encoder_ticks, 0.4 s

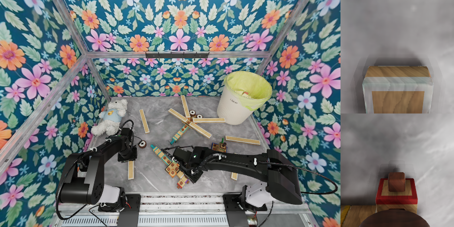R joints 65 95 63 -54 -1 110, 122 -36 67, -1 5 -100, -71 -71 -3, 50. L joints -2 87 40 -42 1 -12, 220 299 13, 1 0 -100, 17 -98 0, 31. Camera -46 62 799, 62 0 -78, 0 -100 0
2791,3128,2767,1428,2038,3303,50,2021,3037,2505,1566,2056,1906,31

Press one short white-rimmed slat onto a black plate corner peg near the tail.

2792,3123,2763,1430,2049,3304,8,2021,3037,2505,1566,2055,1906,0
